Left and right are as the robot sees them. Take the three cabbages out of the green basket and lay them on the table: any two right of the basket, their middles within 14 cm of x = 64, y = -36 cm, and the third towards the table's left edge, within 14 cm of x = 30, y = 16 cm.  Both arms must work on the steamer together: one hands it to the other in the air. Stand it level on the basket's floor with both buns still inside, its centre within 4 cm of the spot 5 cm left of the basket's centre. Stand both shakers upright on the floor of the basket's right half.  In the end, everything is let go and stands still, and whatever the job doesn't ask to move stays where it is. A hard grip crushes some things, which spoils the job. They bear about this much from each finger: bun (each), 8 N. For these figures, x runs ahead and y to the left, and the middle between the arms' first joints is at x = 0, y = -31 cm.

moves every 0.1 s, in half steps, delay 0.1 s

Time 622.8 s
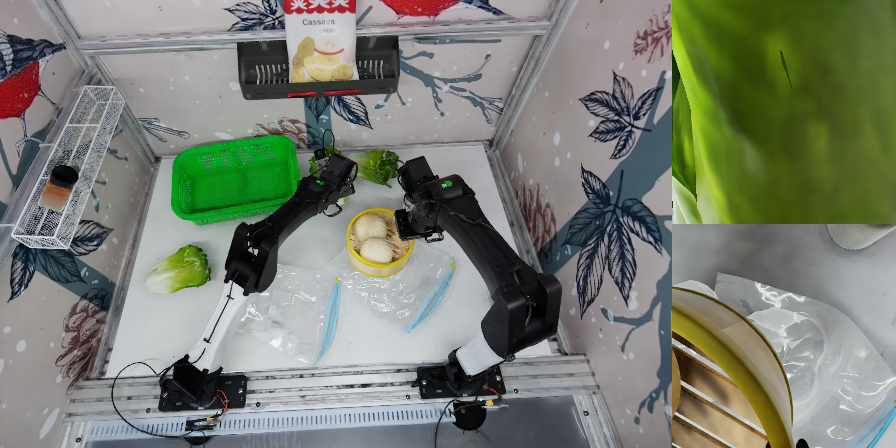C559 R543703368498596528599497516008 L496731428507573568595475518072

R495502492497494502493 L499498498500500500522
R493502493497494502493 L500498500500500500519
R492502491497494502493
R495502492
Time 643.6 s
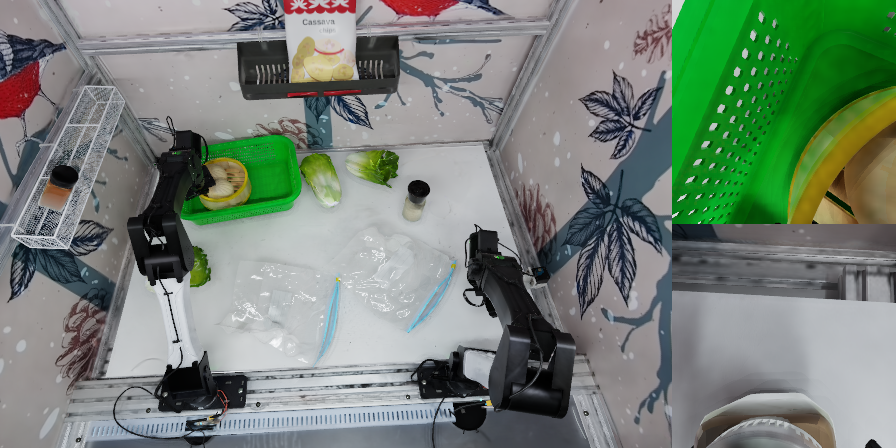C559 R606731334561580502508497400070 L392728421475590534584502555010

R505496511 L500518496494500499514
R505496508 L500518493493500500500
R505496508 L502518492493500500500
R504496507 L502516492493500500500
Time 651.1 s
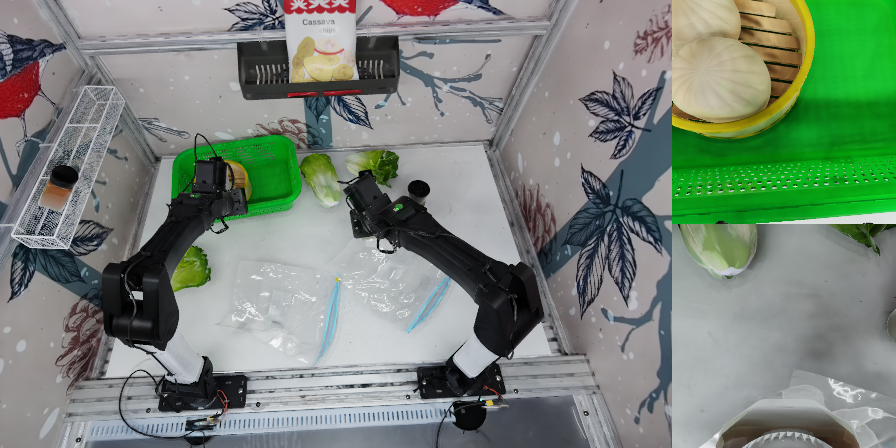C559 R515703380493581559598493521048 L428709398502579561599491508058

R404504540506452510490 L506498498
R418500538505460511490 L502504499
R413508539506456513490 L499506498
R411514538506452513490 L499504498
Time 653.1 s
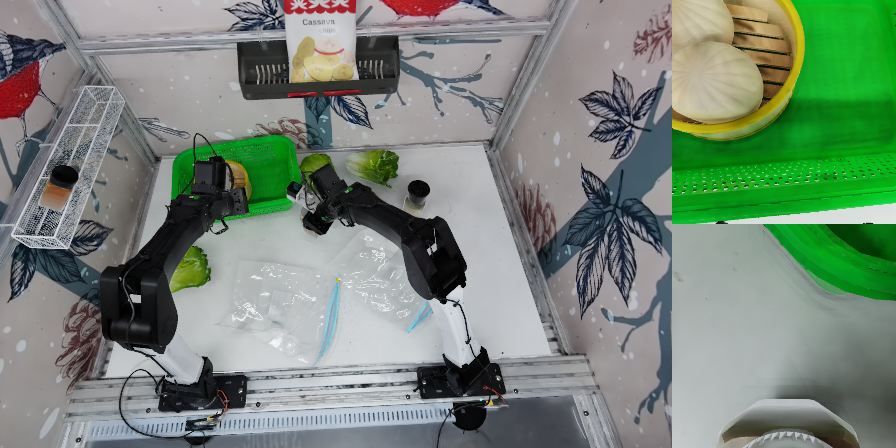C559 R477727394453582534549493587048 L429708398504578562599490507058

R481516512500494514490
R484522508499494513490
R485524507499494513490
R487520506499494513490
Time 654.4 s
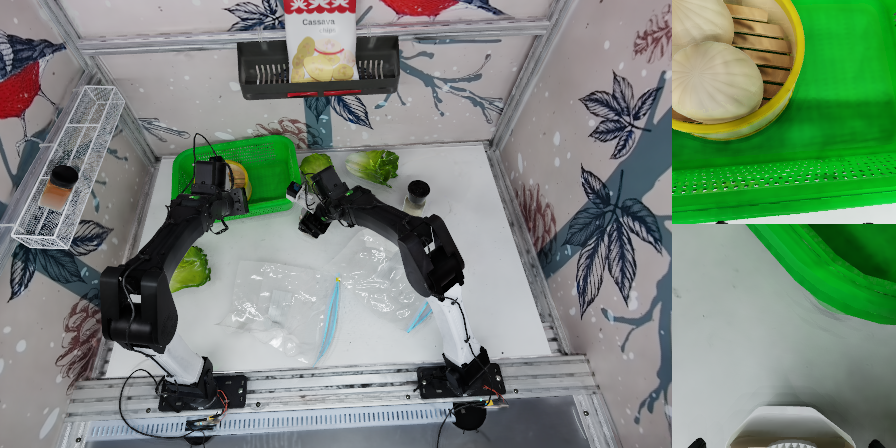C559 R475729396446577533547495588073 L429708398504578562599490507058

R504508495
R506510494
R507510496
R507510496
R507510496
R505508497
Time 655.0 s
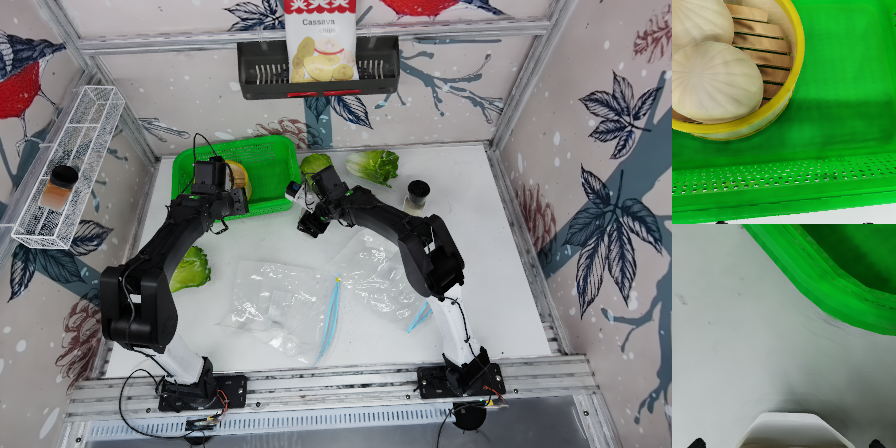C559 R474729396446577533547496588073 L429708398504578562599490507058

R503506498
R502504499
hold
hold
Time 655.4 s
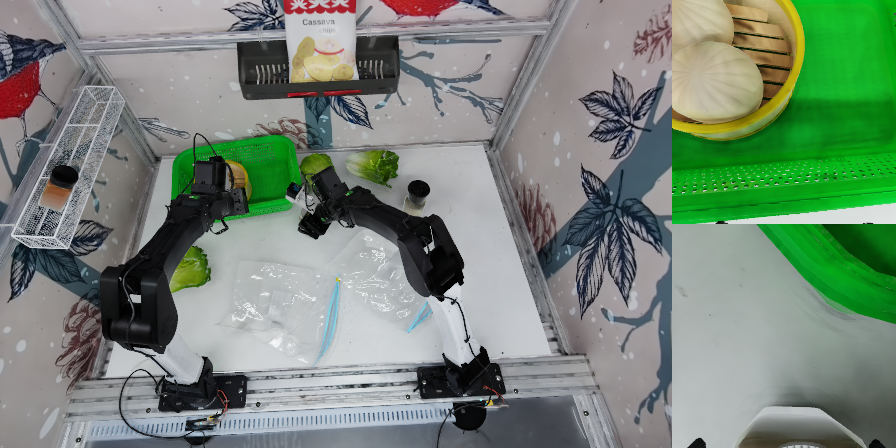C559 R475730395447579531547497588073 L429708398504578562599490507058

R499498503
R499498503
R499496503
hold
hold
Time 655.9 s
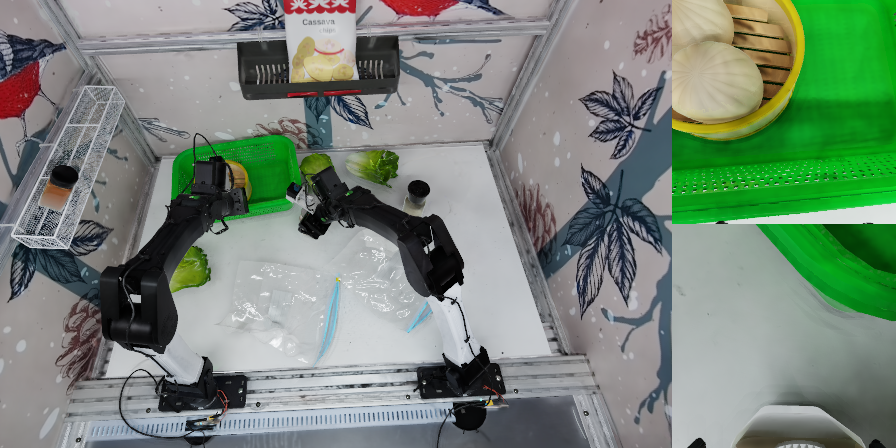C559 R475730395447579532548496588073 L429708398504578562599490507058

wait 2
R504488500 L510502496503506501505
R510480496 L522504493506510501505
R521458489 L547504484513520501507
R534436483 L573492484524528501505
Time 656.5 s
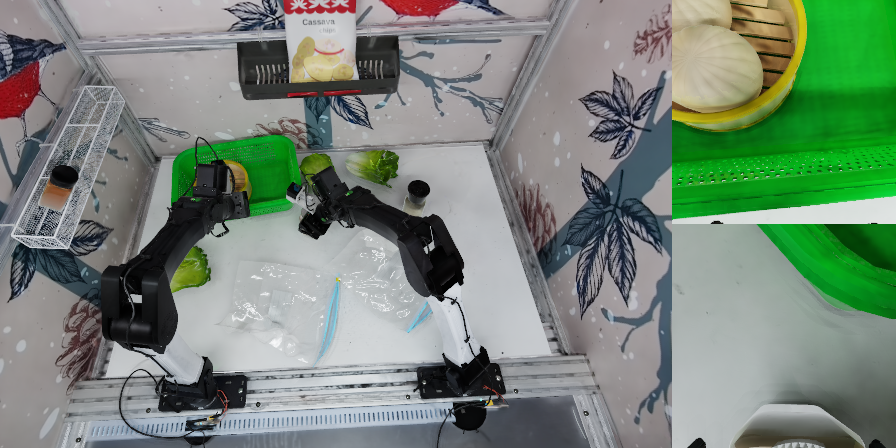C559 R476731395448579531548497588073 L431713395505580559599490505064

R556418481503506501500 L587478484534534497506
R573406480504512502500 L590468492538536497500
R566420481503512501500 L570464502538528497500
R574440486502520499505 L565464506537526498500
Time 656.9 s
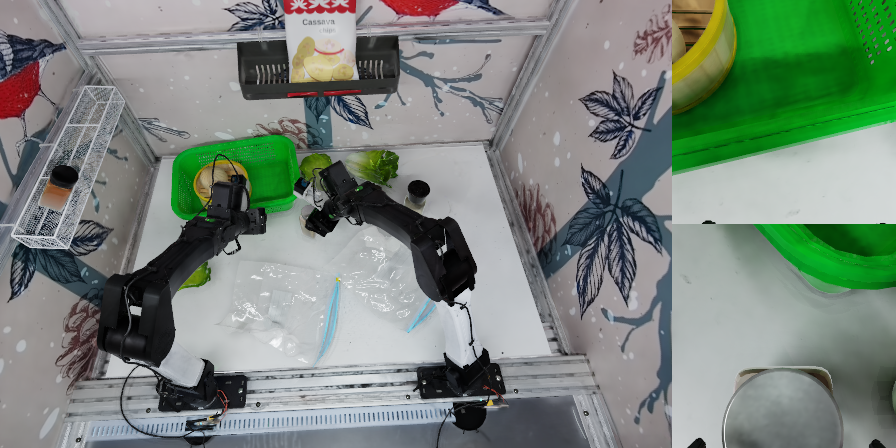C559 R484720393449579534552496586073 L443716389515575564599490488069

R581458486499526498505 L564466504536526496500
R596468484495532496500 L569466501536526496500
R572466490499526498500 L551464505531520497500
R571458495502526499500 L554462506531520497505
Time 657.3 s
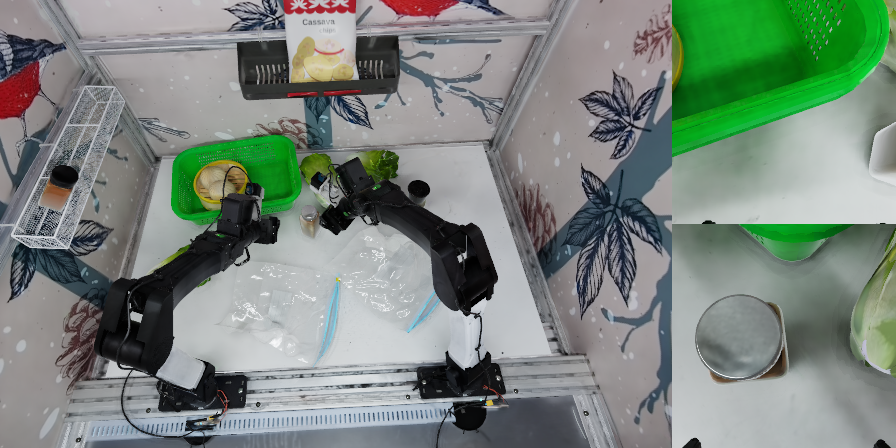C559 R496716392456581539562496578077 L452718386523569568597492476069

R574460493502528499500 L554462503533522496505
R591462490502534499500 L566468496534524497500
R576466492502528499500 L554466499528520496500
R577464494503528501506 L553462502530518495500
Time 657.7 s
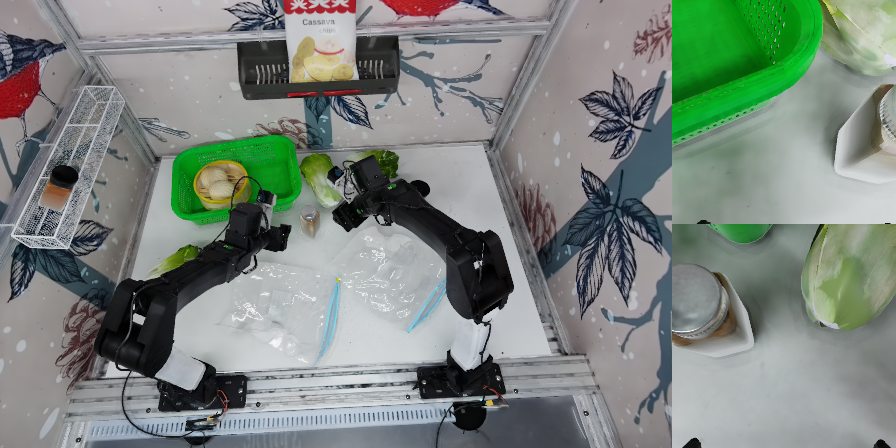C559 R505713392462581544571495570077 L459719383529564571594494467074

R577466494503530501506 L552462503532518494500
R593470490502534499500 L561470494533522496500
R603468494502538499500 L557470497529520498500
R604468495504538500500 L545466504528516496500
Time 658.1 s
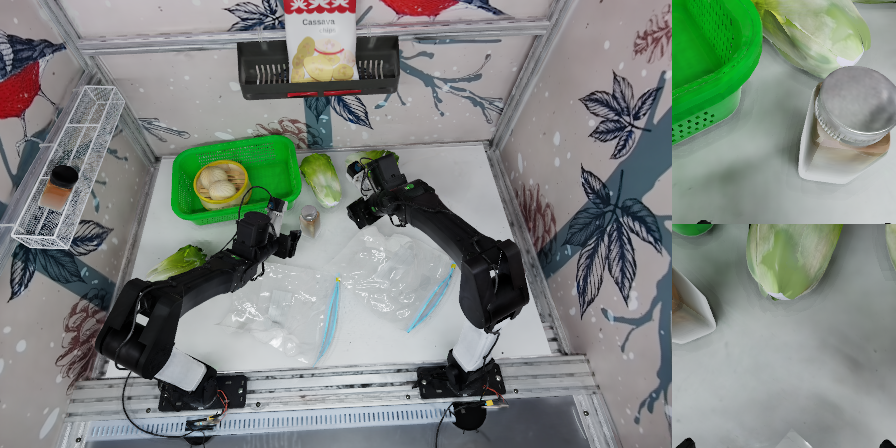C559 R518709393470581551582495556082 L467719380537557573590497456074

R601472495504538500500 L536470508524512497500
R600482497503538501500 L524478508518508495500
R598486501504538502500 L517484508513506499500
R600490505504538502500 L511486510511504498500
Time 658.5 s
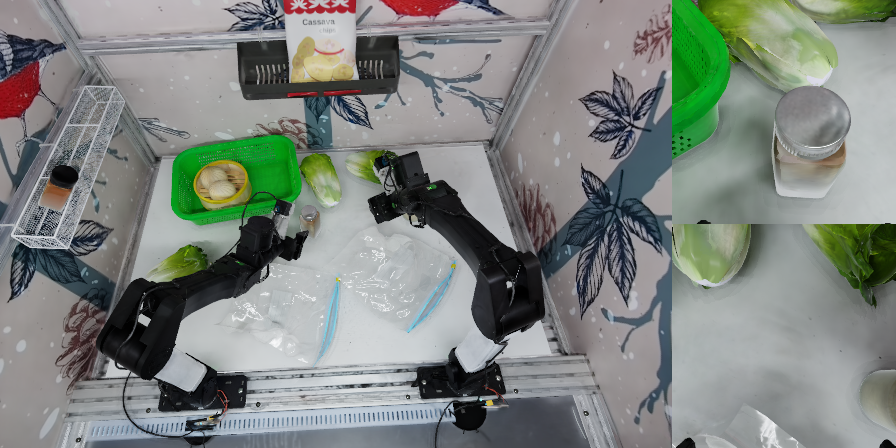C559 R534707394481581556592494539082 L470716380541551575588499453074

R569490501504526502500 L510488508509504499500
R558492506507522503500 L509490506506504498500
R550496508507518503500 L509492506506504498500
R553498509509518504500 L508494505506502498500
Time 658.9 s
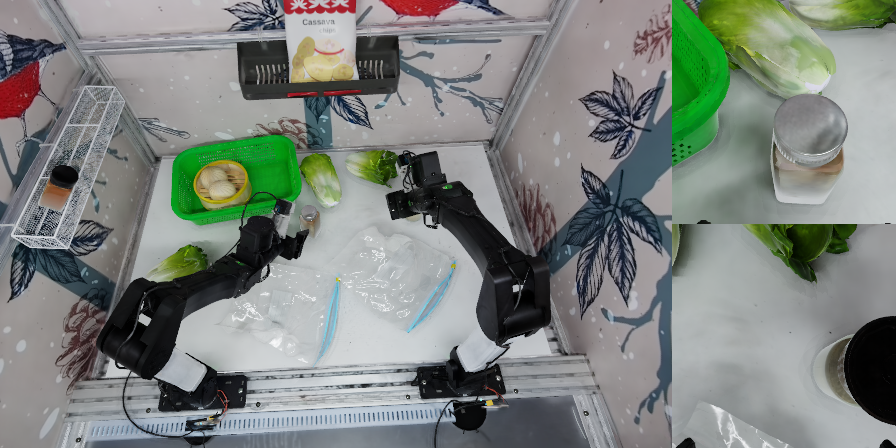C559 R544709395488581557596495527082 L471716381542550576588499452074

R551494510509518504500 L507494503
R541492509509516504500 L504496502
R529486508511512502500
R523486507511510502500
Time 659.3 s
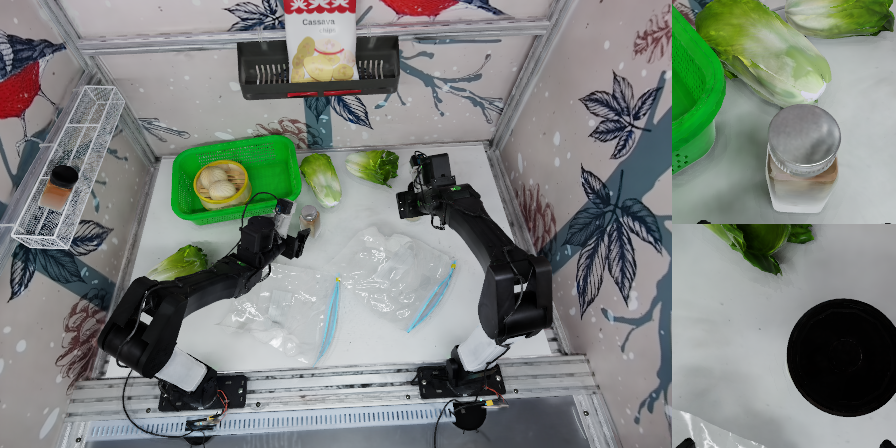C559 R551711397492581558598496520082 L472715381543548577587500452074

R522490505508508502500
R522490505508508502500
R523490507508508502500
R522494505508508502500
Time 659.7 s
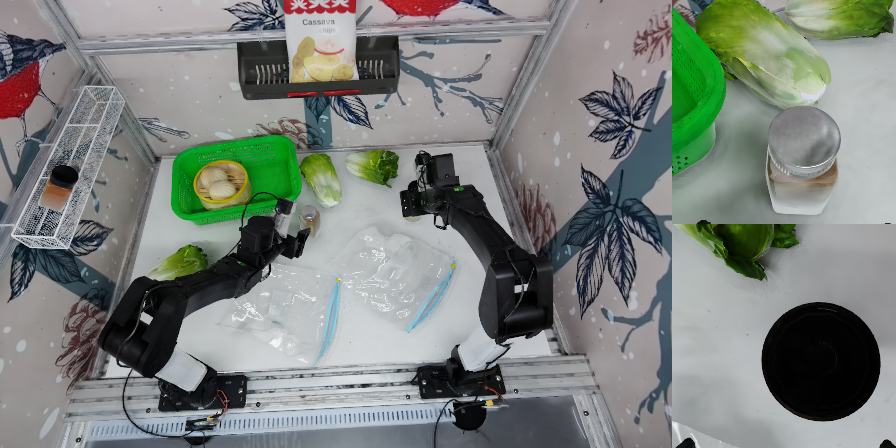C559 R554711398493580560599497515082 L472715381543548577587500451074

R519496504506506501500
R513496501506504501500
R508494502506502501500
R506494501
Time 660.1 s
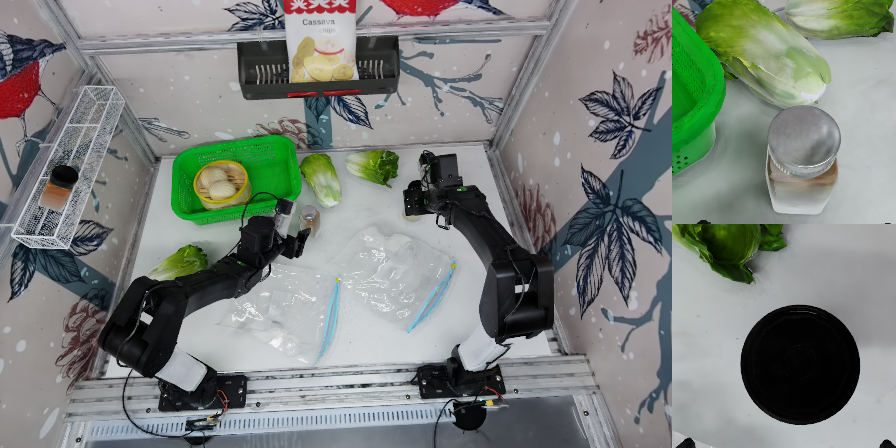C559 R555711399494580560599497513082 L472715381543548577587500451074

R504494500
R506496498
R506496498
R503494498
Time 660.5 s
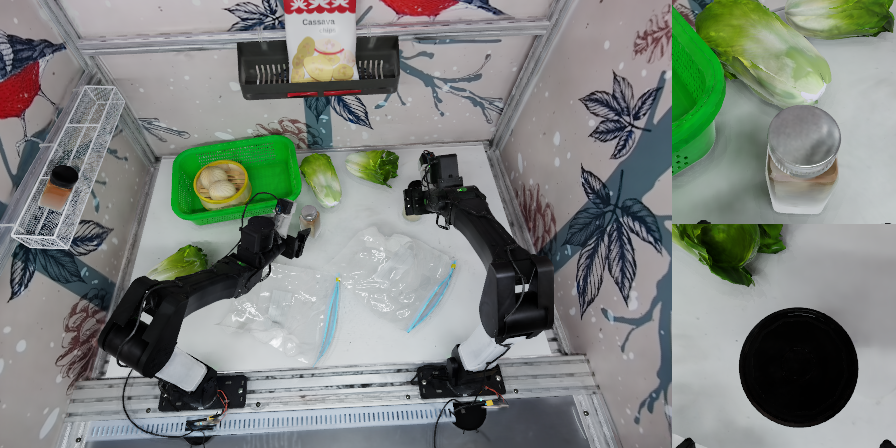C559 R556711399494579561599497513082 L472715381543548577587500451074

R502490499
R500486500
R500488500
R500492500
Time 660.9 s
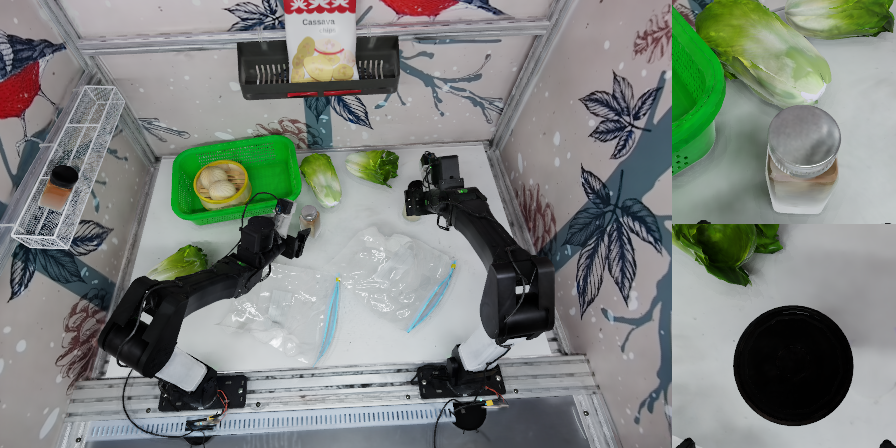C559 R556710399494578562599497513082 L472715381543548577587500451074

hold
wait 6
R499508503 L502504503
R500516507 L507510507
R500532519 L515520519
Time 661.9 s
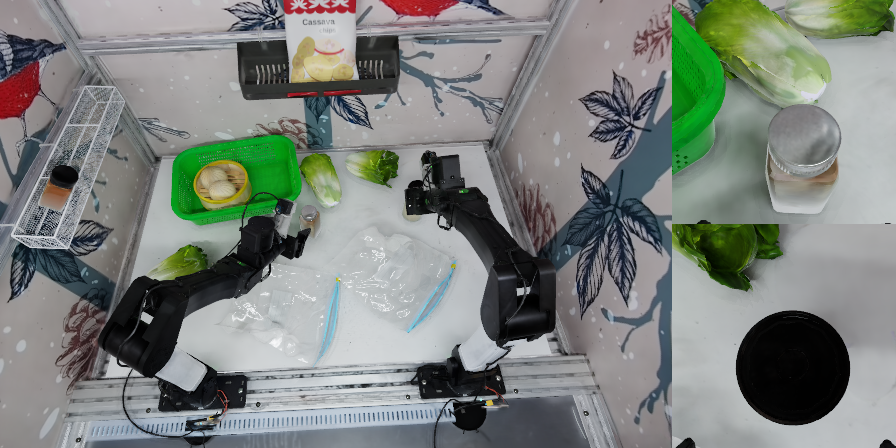C559 R556710399494578562599497513082 L472716381542549576587500451074

R499548529 L524522530
R499564539 L531516544
R498572542 L536500556510498494500
R497564540 L535486558515496493500
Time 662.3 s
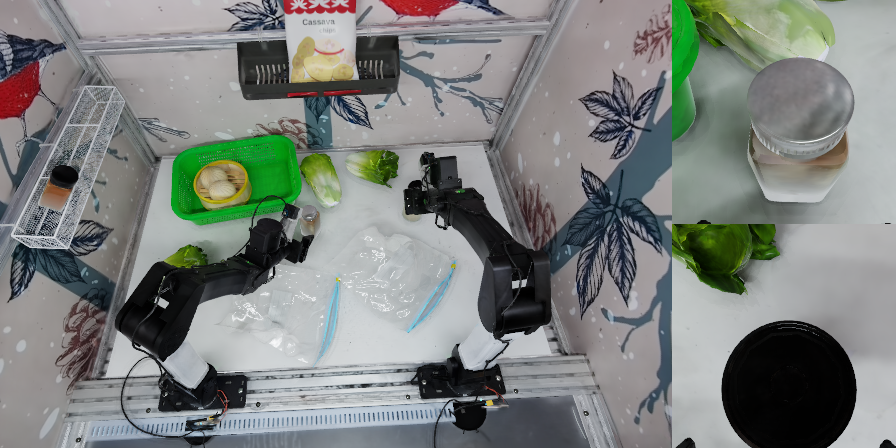C559 R556717403495579562599497512082 L474727384541555573587500451074

R497556540 L532482558515496493500
R496548538 L527482554513496491500
R495546537 L525484553512498492500
R495538529 L519482545512498492500
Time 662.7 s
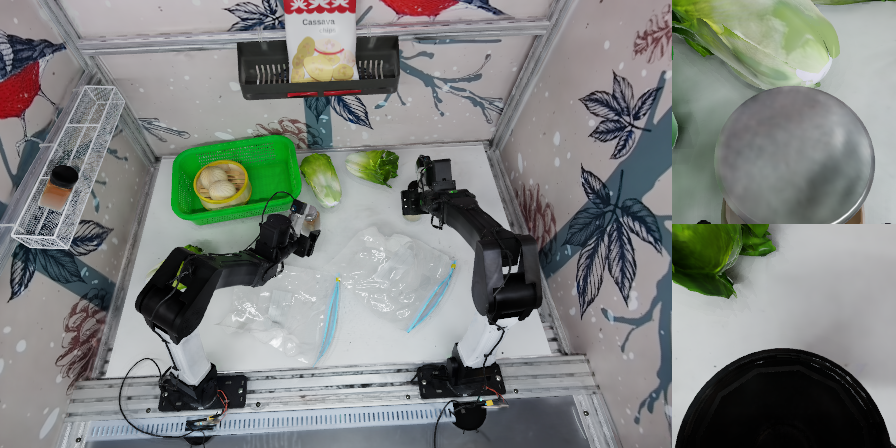C559 R556724408495579561599497512082 L478730390541553574587500451074

R495528525 L517478537510498494500
R496516519 L511472529510498494500
R496510517 L509470525510498494500
R496510512 L508470523510498494500
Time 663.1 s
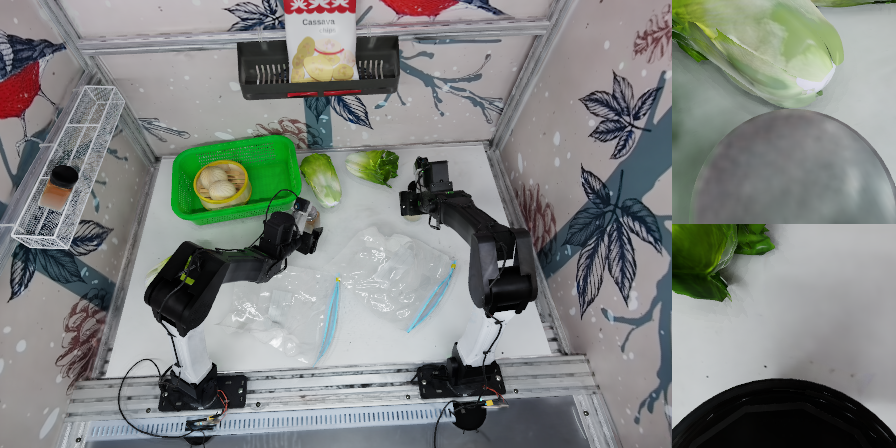C559 R556727409495578562599497512082 L479731392541553574587500451074

R498510511 L507472522508498495500
R496510509 L508472521508498495500
R496512509 L507472519508498495500
R498508508499498498460 L505478516508498495460
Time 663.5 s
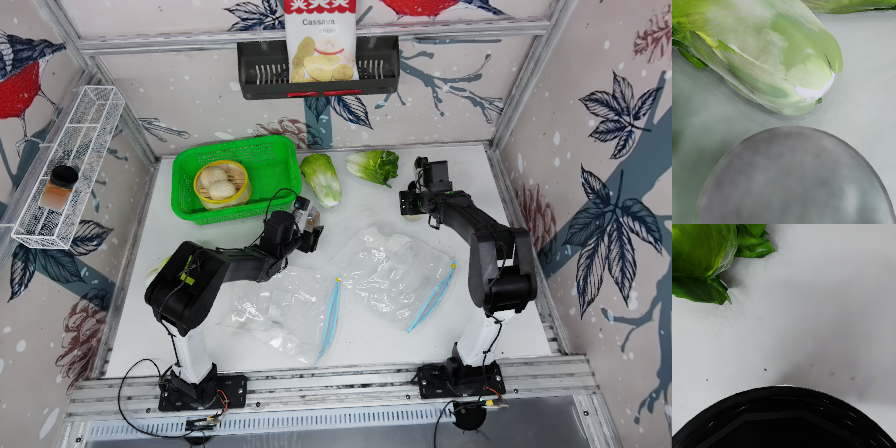C559 R556728410495579562599497512082 L480729393542551575587500451074

R498502508502498499460 L501488509505498497460
R497494507503500498460 L499494506502498499460
R499494506503500498460 L499496503502500499460
R499494506502500499460 L499496503502500499460
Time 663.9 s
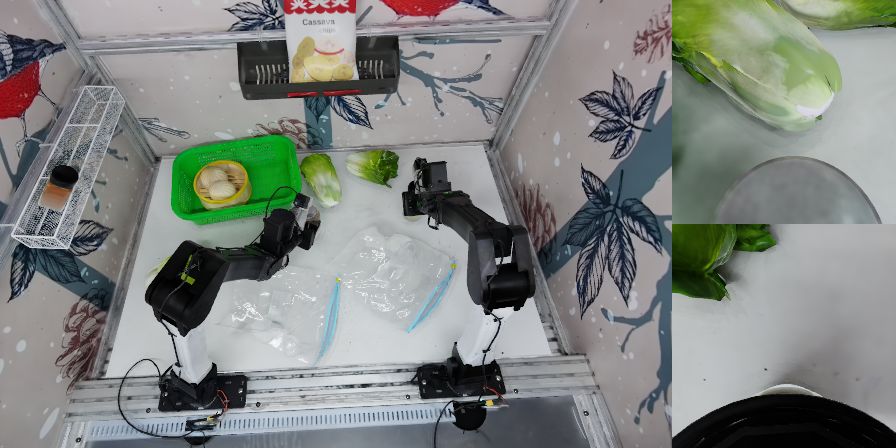C559 R555729410495579561599497512062 L480727394542549576588499452048

R499494506503500501460 L501496502502500499460
R498484504 L501488502
R498476501 L501480502
R490464499503494501490 L502454503502498499490
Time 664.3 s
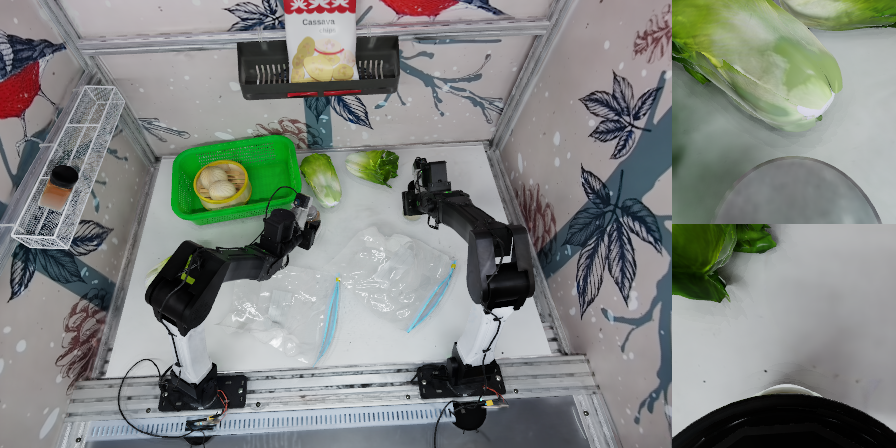C559 R555729410495579561599497512062 L480728394542549576588499452048

R480450499504490500490 L502428503502496499490
R459450495504478500490 L503400508502492499490
R442450494507470500490 L504372510505488497490
R435452494508468502490 L508372512508488495490
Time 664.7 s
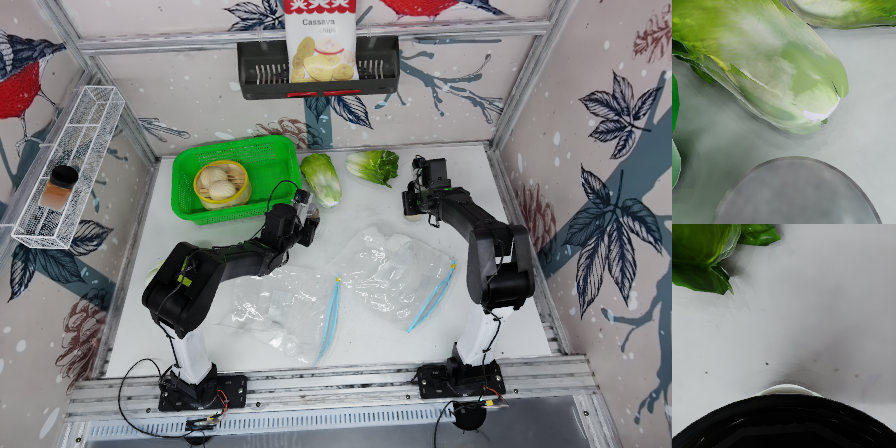C559 R554728409494581558598495518062 L480721396538552576589500455048

R417456489508460505490 L501376513507486496490
R409456487509458506490 L493390512503484498490
R415456490512462507490 L489408509502486499490
R420458490510464508490 L489418505503488498490
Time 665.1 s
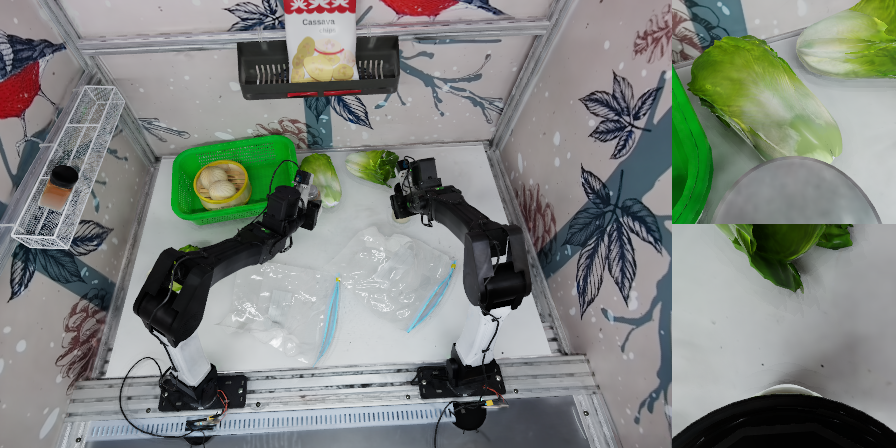C559 R542727407484582556593495535062 L481708400534551579592499461048

R428460491510470508490 L492430498503492498490
R436460493509476506490 L493438497506494498490
R443462496509478506490 L495438496508496497490
R449466495507482507490 L496436498510496496490
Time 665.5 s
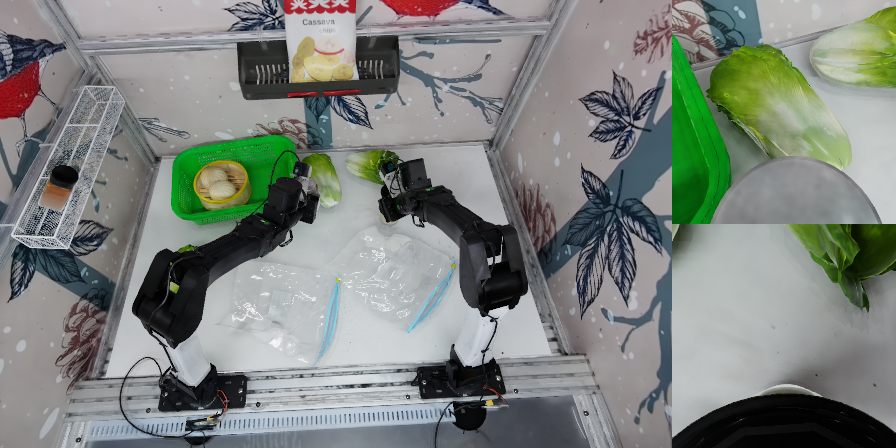C559 R534726405477581554588494546062 L480706401530553579594500465048

R460468497507484507490 L499434498511498495490
R465472497507488507490 L499434498511498495490
R466472498505488508490 L501436497510500494490
R463472498505488508490 L502438496510500494490
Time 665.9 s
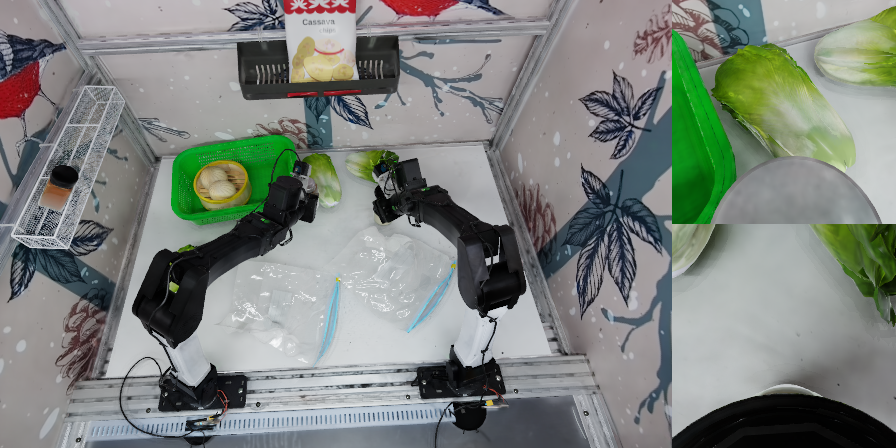C559 R531725404474581553586494550062 L479706401529554579594500466048

R461472499505488508490 L502438496512500492490
R463474498505490508490 L502440496513500494490
R468476499505492508490 L503444498513500494490
R474476500505492508490 L502458499510500496490
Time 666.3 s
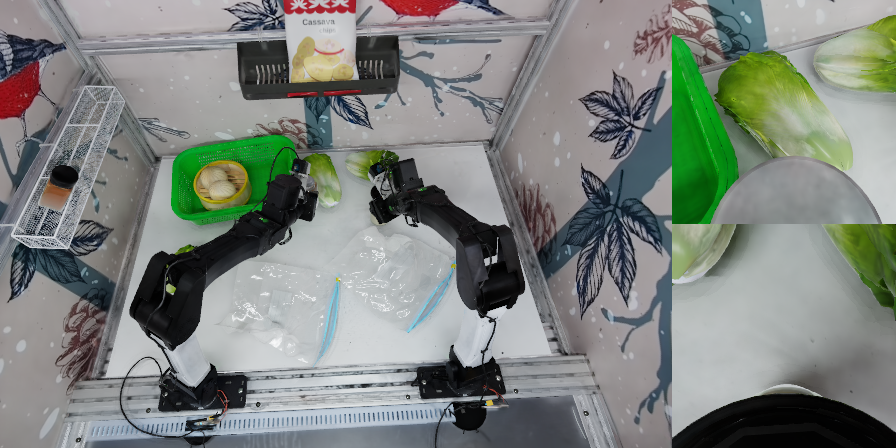C559 R528725403473580553585494553062 L479700400530551581594500466048

R479476501505494508490 L501480502
R481476503504494507490
R481476503504494507490 L499508503
R482476502505494508490 L501508502
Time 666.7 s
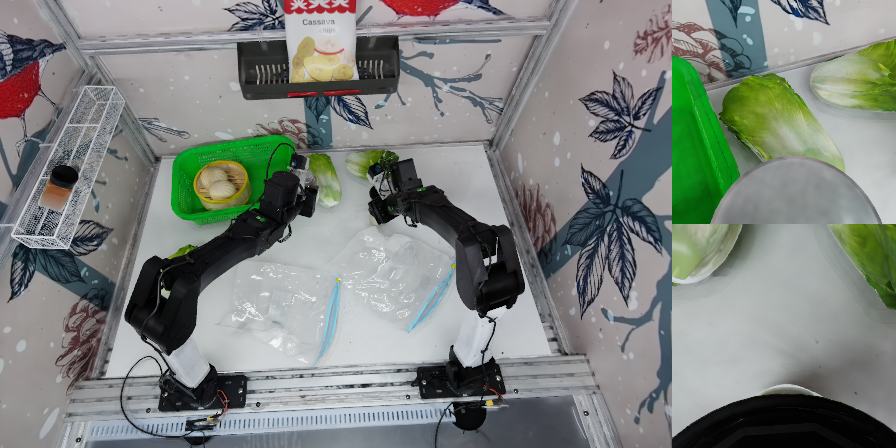C559 R528724403472580552584494553062 L480697400530549582594499466048

R482478502504496507490 L501508502
R487484501503496505490 L501508502
R492484503505498504490 L501508502
R496486505 L501508502
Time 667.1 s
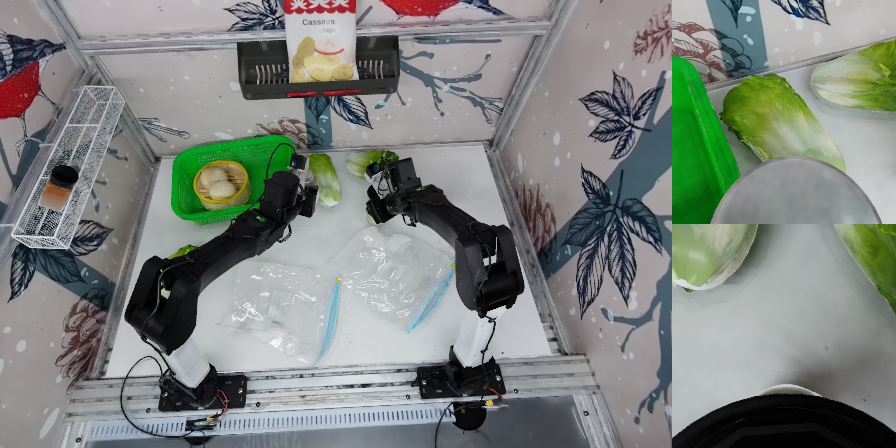C559 R526723403469580552583496555062 L480697400530549582594499466048

R500488504 L501508502
R502488503 L501508502
R502490503 L500508500
R501490502 L500508500
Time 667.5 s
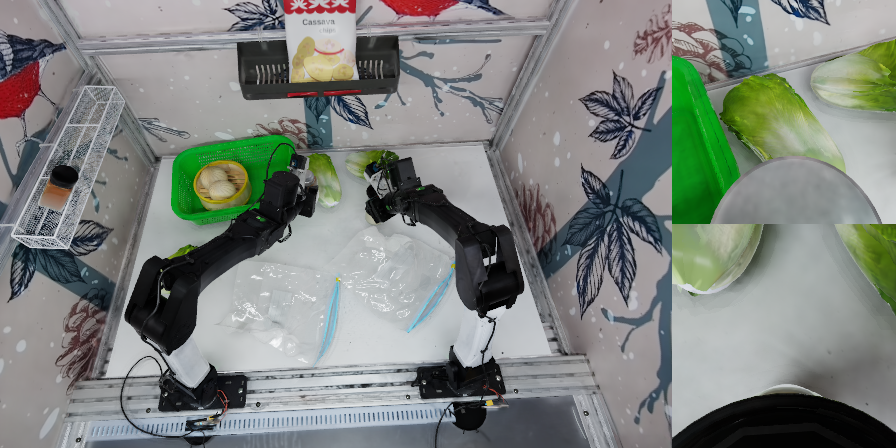C559 R525723403469579552583496556062 L480697400530548582594499466048

R501492502 L500508500
R503492501 L500508500
R502494499 L500508500
R502494499 L500508500
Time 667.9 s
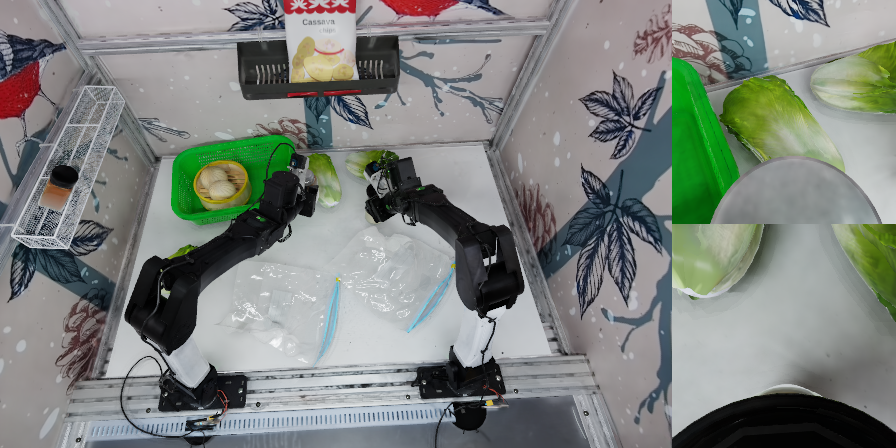C559 R525722404468579553583496555062 L480697400530548582594499466048

L500508500
L500506500
R502504499
R502506499
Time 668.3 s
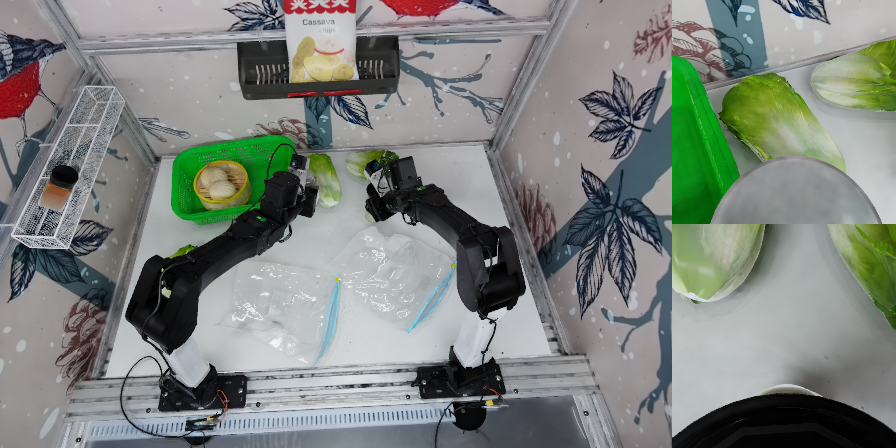C559 R525721404468578554583496555062 L480697401530549582594500466048

R502504499
R502506499
R502506499
R502504499
R502504499 L489494509500498500490
R502504499 L480488517500494500490
R502504499 L463478538500488500490
R502504499 L446468556500484500490
R502504499 L439464560500482500490
R502504499 L434474561500480500490
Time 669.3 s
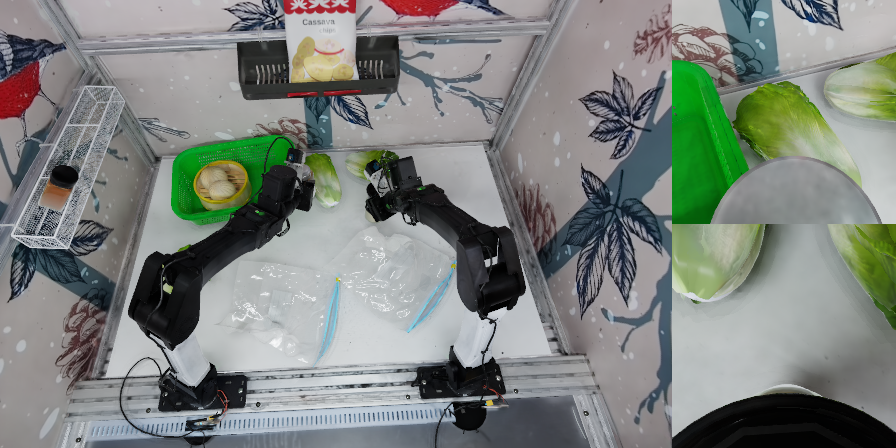C559 R525721404468578554583496555062 L474694408525548584596500472048

R502504499 L435488558497480499490
R502504499 L435498558496480500490
R502504499 L430504561496480500490
R502504499 L427504564496478500490
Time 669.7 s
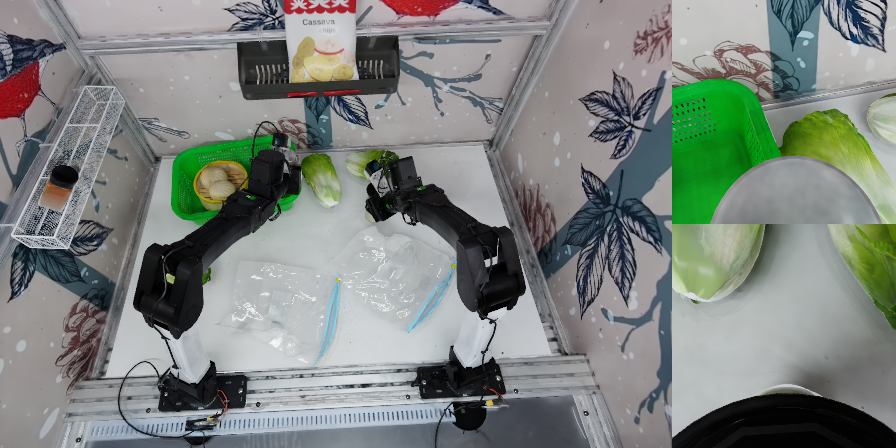C559 R525721404468578554583496555062 L465694417517548586598500480048

R502504499 L429502564497478499490
R502504499 L431506563497478499490
R502504499 L430510561497478499490
R502504499 L435512558497480499490
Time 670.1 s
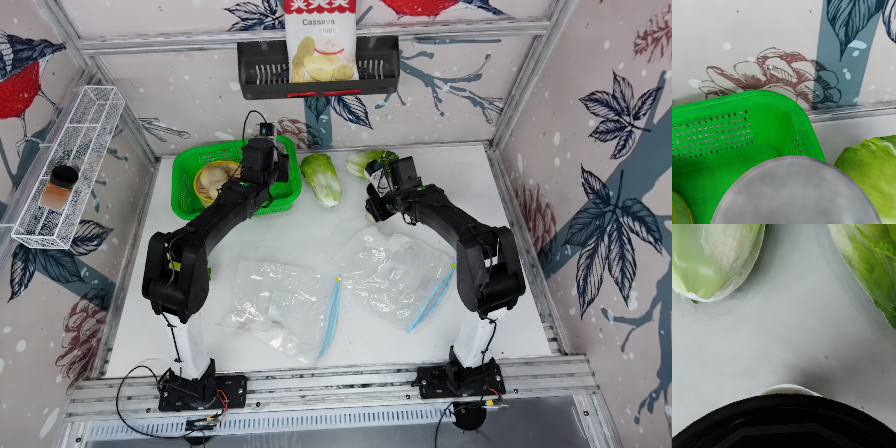C559 R525721404468578554583496555062 L456696427509548587599500489048

L444526557499482498490
L453540556499484498490
L472556549499488498490
L487560546501492497490
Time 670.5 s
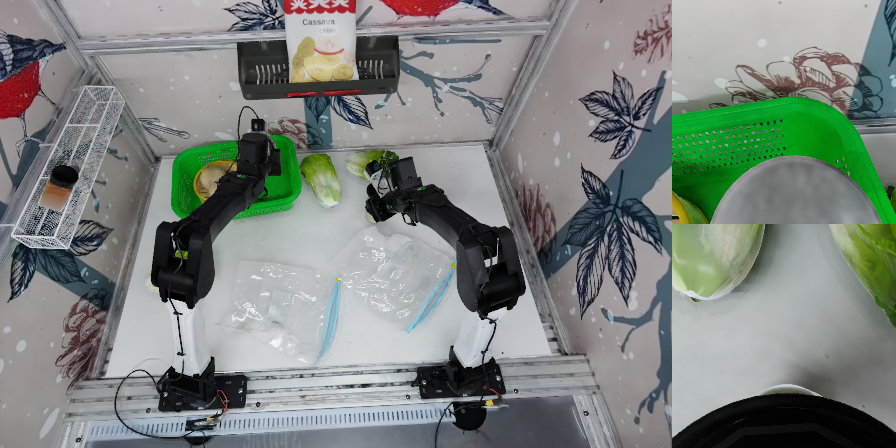C559 R525722404468578553583496555062 L448705436502550586600502497048

L493556538504494495490
L497544535508496495490
L494516528510496494490
L493510523511496495490
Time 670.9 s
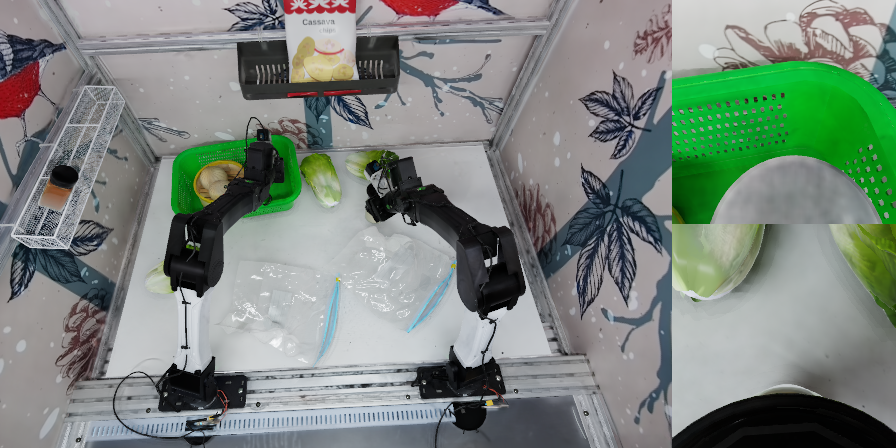C559 R525722404468578553583496555062 L449718440501552585600502498048

L490512518508496495490
L491520515507496496490
L490526511502496496490
L488530508
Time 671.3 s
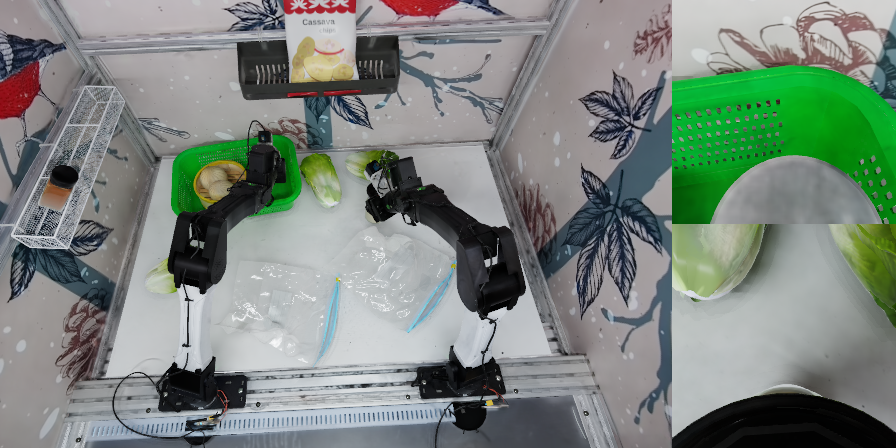C559 R525722404468578553583496555062 L450719442502549587600501498048

L487526506
L488524503
L488524503
L487524501
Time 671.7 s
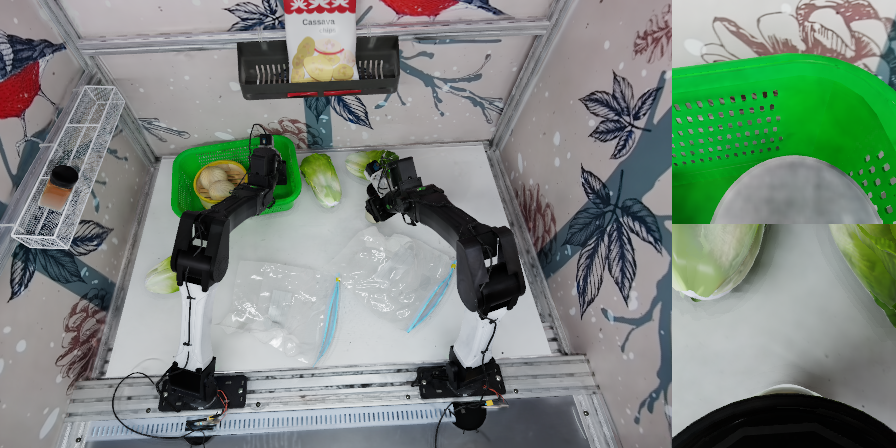C559 R525722404468578554583496555062 L450722443502549587600501498048

L487526501
L487526501
L486520500
L487514499
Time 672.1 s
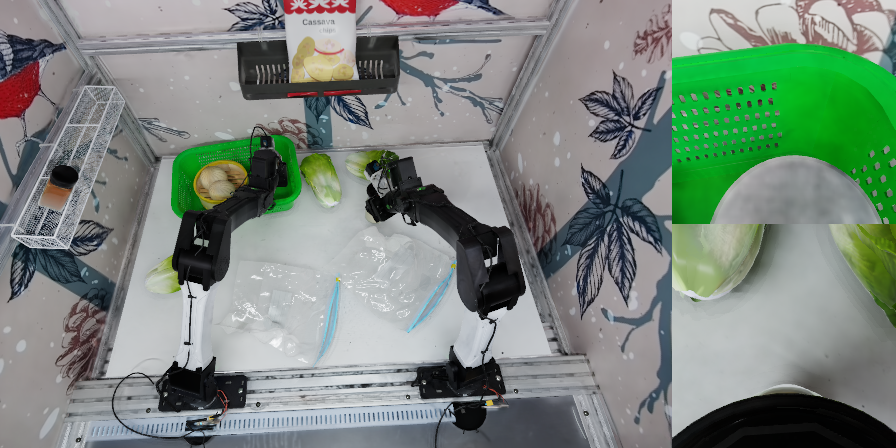C559 R525722404468578554583496555062 L450724443502549587600501498048

L487510499
L486508500
L487508499
L487510499
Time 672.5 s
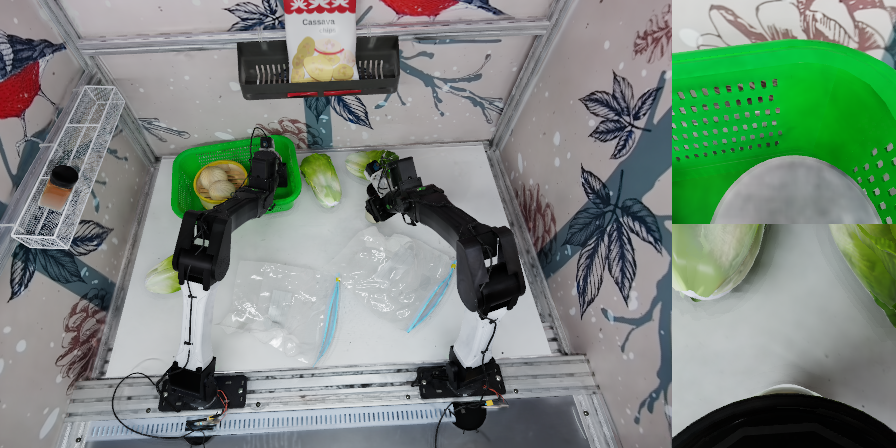C559 R525722404468578554583496555062 L449725443501549587600500498048

L492508498499498498527
L497504499500500500527
L500502500500500500524
L501512494
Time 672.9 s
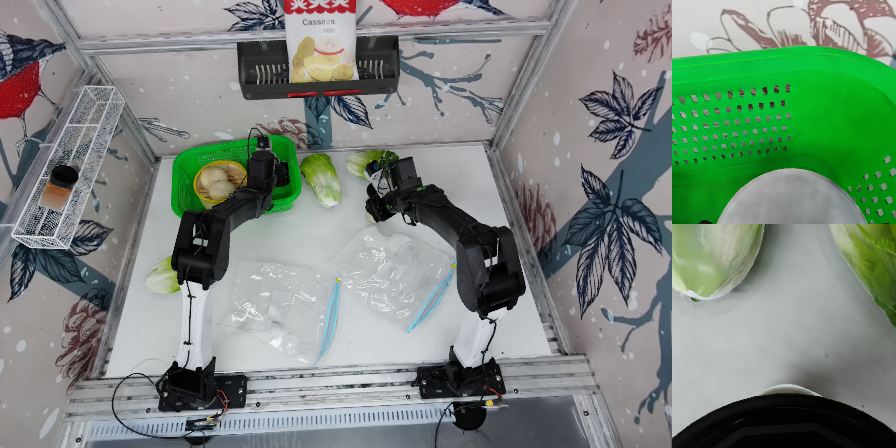C559 R525722404468578554583496555062 L448724444501546589600499499073

L500516493494500502500
L500516493494500502500
L500516493494500502500
L500516493494500502500
L500516493494500502500
L501514494
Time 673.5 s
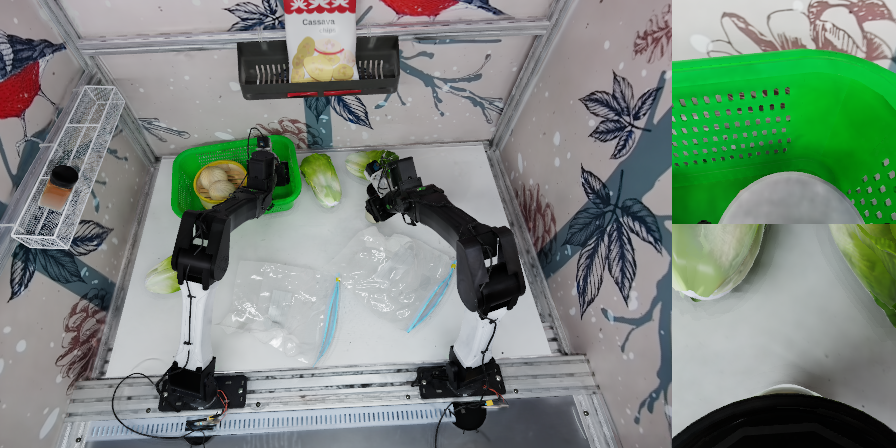C559 R525722404468578554583496555062 L448724444501547588600499500073

L501508497
L502504499
hold
hold
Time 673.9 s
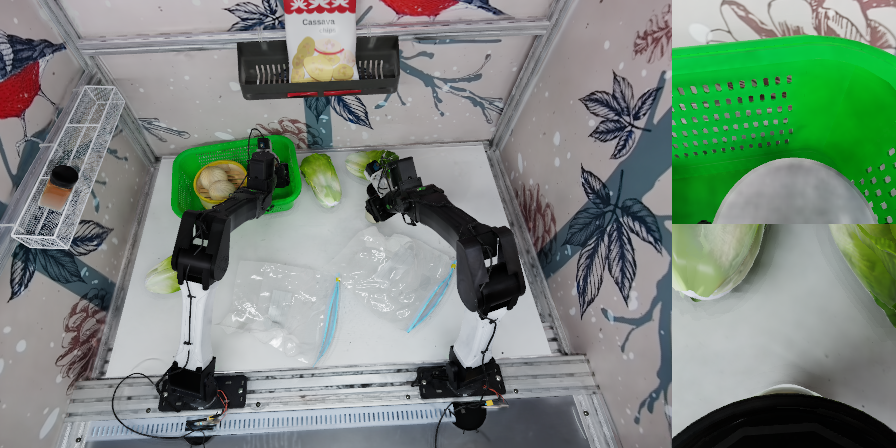C559 R525722404468578554583496555062 L448726443501549587600500500073

hold
R486500497
R471500495
R443498489500496500490
R418498486499494503490
R417496489499494503490
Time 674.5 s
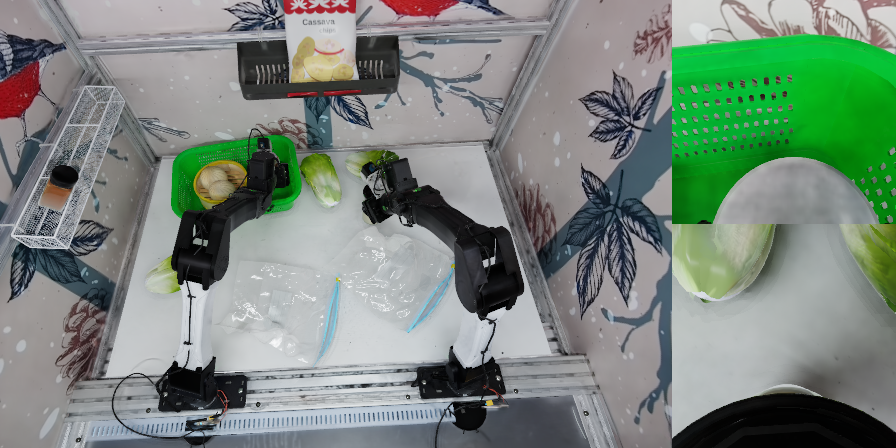C559 R519722401468579552582495557062 L448726443500549587600500500073

R417492496
R418484502502500503490
R418480502502500503490
R412482499502498503490
